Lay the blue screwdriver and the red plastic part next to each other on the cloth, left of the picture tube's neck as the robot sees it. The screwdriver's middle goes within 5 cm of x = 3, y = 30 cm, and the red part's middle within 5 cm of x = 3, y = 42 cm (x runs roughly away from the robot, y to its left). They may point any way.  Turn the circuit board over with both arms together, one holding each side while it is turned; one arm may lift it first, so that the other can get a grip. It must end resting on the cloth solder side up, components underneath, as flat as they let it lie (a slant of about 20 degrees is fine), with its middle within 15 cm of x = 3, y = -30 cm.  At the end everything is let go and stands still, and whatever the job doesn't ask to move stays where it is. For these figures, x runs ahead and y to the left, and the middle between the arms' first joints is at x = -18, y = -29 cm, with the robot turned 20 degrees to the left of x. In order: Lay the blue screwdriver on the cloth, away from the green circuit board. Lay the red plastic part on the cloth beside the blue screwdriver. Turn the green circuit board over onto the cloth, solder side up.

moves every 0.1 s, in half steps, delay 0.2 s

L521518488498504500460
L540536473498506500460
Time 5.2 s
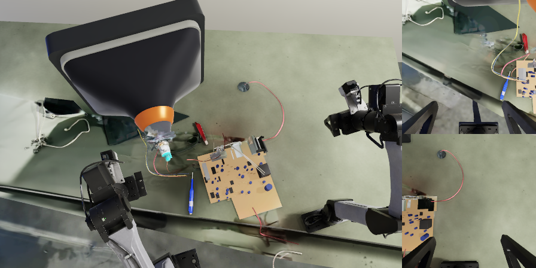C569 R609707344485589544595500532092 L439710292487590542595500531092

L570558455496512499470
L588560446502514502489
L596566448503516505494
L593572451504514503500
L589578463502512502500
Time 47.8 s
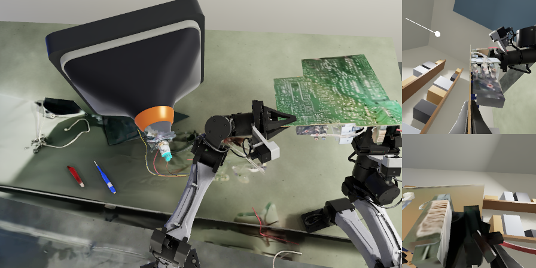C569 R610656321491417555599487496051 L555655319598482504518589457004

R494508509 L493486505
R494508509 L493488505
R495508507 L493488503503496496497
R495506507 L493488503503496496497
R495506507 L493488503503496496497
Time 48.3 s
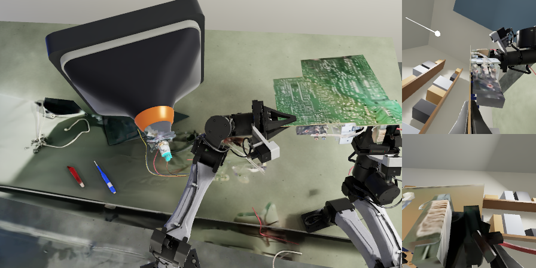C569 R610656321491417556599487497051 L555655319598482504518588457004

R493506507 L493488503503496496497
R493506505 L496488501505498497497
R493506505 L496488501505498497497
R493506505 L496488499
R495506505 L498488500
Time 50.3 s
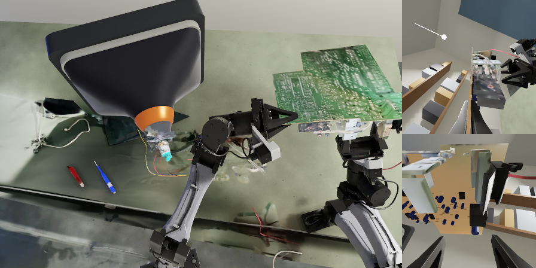C569 R604673320476424560596473505066 L554648318597476505524589461004

R508516438512502502500 L509540508492502509496
R495512462505500495500 L508538520494500509496
R494506476503502495500 L506532530496498507496
R510496492502506502500 L508538551498494508496
R522490500498508512500 L509550575498490508496
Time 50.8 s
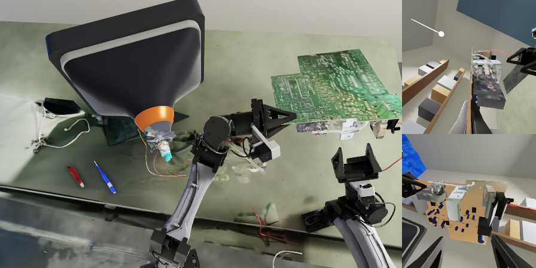C569 R600679307464421550592463507066 L555652319598479507522588459004

R536482503498512520500 L513580598498484512496
R543476500499514524500 L513610611495480513496
R547474501501516527500 L509650589495476517496
R549472500503516527500 L504676562496476520496
R549472500501516527500 L498694520498482522496
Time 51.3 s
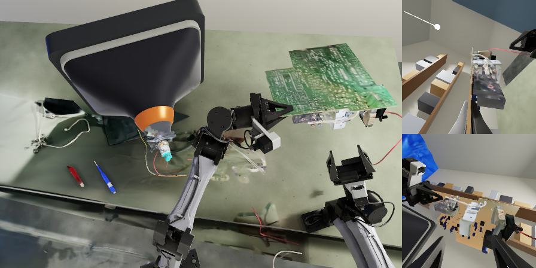C569 R596681307455426549588455512066 L556661330598484514520590461004

R547472499501516527500 L492672478506488520496
R545474501501514527500 L483618429522498514496
R538478505500512522500 L477562400537506507496
R531482506498510518500 L478518373547518499496
R526484503501508516500 L485500362552526494496
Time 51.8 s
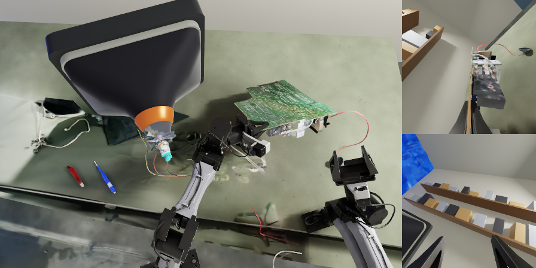C569 R598680306460423550591458508066 L552715338592513536511582444004

R518488502500506512500 L487498353551530492496
R512494502498502508500 L487508349547532491496
R503498505 L485524350540534492496
R499500504 L484534354536534493496
R497502504 L491534374533532490496
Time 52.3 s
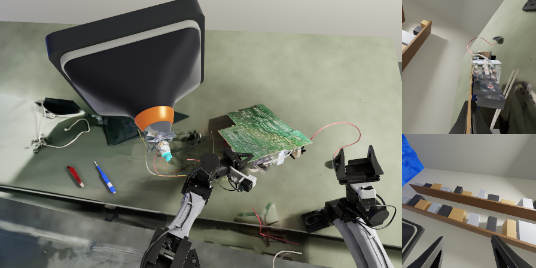C569 R602678306468420551594465504066 L542735316589519541504586450004

R498502502 L497530391529532489496
L509534414521532488496
R498502502 L514540429515530489496
R498502502 L519542445508530489496
R496502501 L520548451504530491496
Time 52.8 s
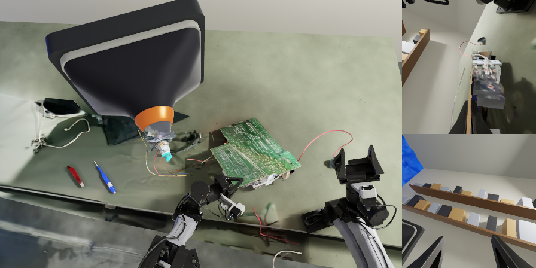C569 R602678306469420552594466505066 L536748300590517541500592461004

R494502501 L520544453500530492496
R494502501 L520542451495528493496
R496502501 L517536446491528496497
R496502499 L517532446488528498497
L517530446488528498497
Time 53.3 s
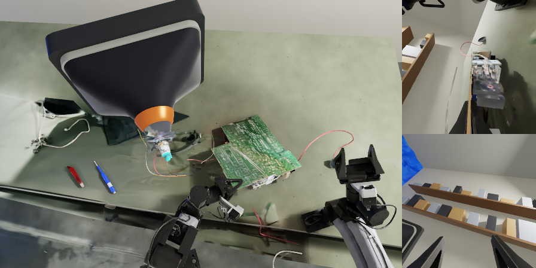C569 R602678307469420552594466505066 L536753300590511542503595469004

L517530446488528498497
L516530448488528498497
L516530448486528499497
L516528448486528499497
L516524450485528501497
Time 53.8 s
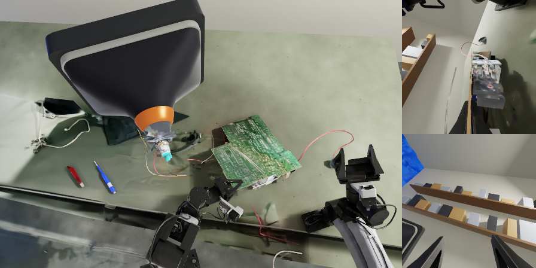C569 R602678307468421552594466505066 L536753300590510542504595469004

L516522452487528502497
L515520456487526502497
L512518462487522502497
L508516469489518502497
L505516476489514502497
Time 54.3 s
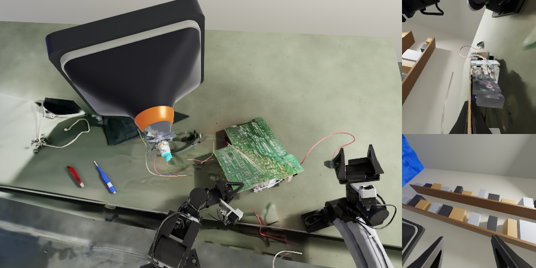C569 R602678307468421552594466505066 L537754297593510537503595468004

L504516482491510502497
L500516488491506502497
L499516496491502502497
L498516498491500502497
L498514500493498503497
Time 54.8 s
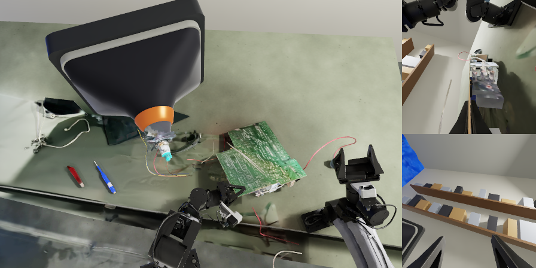C569 R602678307468421552594466506066 L539754294595509530501594467004

L498514500493498503497
L498514500493498503497
L498514500493498503497
L498514500493498503497
L498514500493498503497
L498514500493498503497
L498512500493498503497
L498512500493498503540
L498512500493498503540
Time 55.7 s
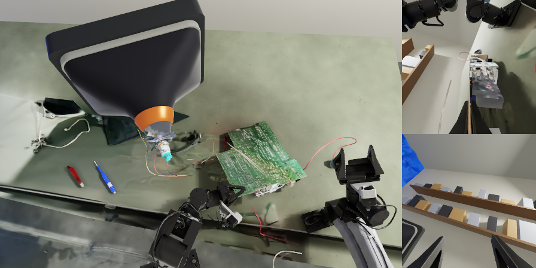C569 R602678306468420551594466505066 L539754294595509529501594467004

L499502506500498502540
L500474518513496496540
L500466520515496495538
L500466520515496495519
L500470518515496495500
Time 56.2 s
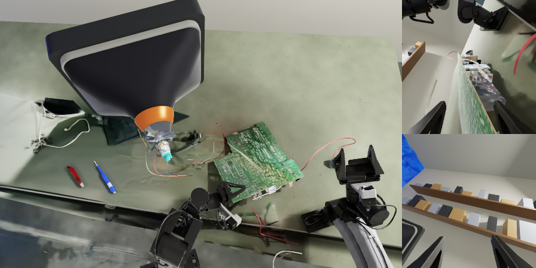C569 R602678306468420551594466505066 L538760291595516527497591458077

L499474514513496496500
L498484510509496498500
L498488508509496498500
L499498506506496499500
L499506506
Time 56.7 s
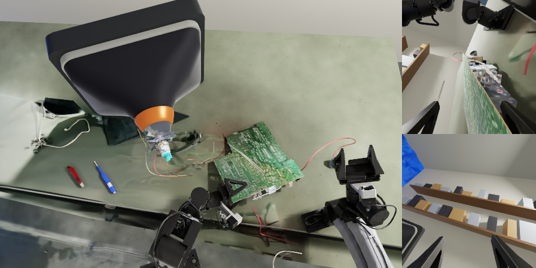C569 R602678306468420551594466505066 L539756292595512527499593462088

L499514504
L497522504
L498530502
L498534502493498503500
L478530496493498503500
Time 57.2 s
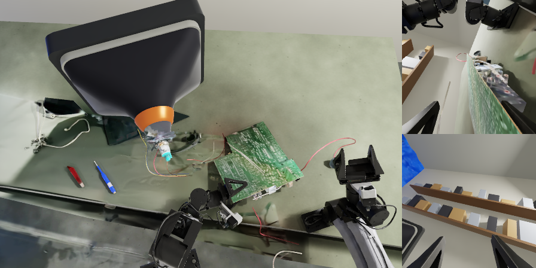C569 R602678306468420551594466505066 L539755293595509528501594466088

L459524490495498503500
L431522478493498503500
L411522464493502505500
L406506459495506503500
L411494458496512501500
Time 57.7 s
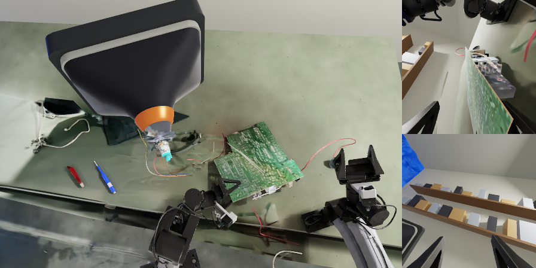C569 R602678306468420551594466505066 L532758294594510533502594465088

L431502458489516502500
L449514457481518502500
L478528457475518501500
L493532464476514499500
L502530472476512497500
